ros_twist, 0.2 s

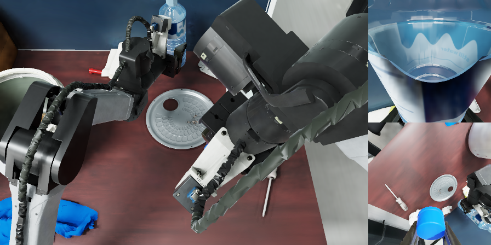R 201 -55 304, 24 24 -94, 61 72 34, 31. L 598 27 124, 89 -44 -15, -44 -90 1, 62. Camera -5 2 700, 53 -1 -85, 0 -100 1

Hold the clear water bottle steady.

right_twist: {linear: {x: 0.000, y: 0.000, z: 0.000}, angular: {x: 0.00, y: 0.00, z: 0.00}}
right_gripper: {position: 0.020}
left_twist: {linear: {x: 0.001, y: -0.001, z: 0.002}, angular: {x: 0.00, y: 0.00, z: 0.00}}
left_gripper: {position: 0.045}
